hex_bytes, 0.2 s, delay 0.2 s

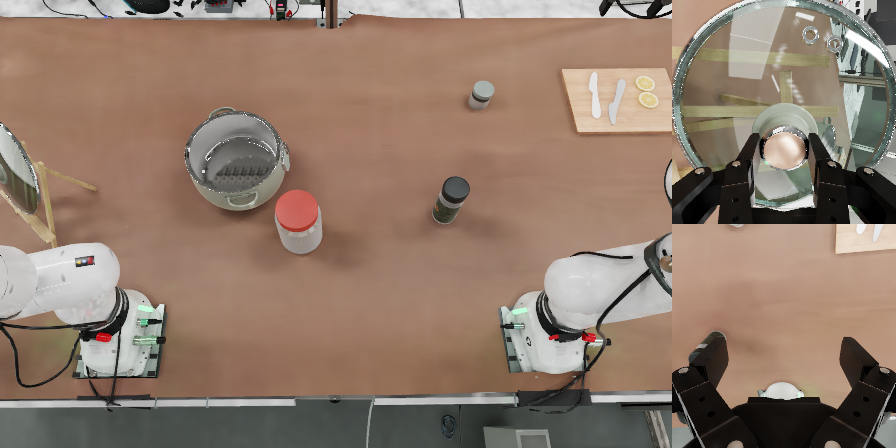R 568 658 724, -1 100 0, 100 1 -7, 88. L -790 903 498, 57 53 63, 36 -85 39, 41. Camera 1148, 0 92 39, 100 0 0

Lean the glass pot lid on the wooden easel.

8008008008008008000067FE7E6845800800800FBC
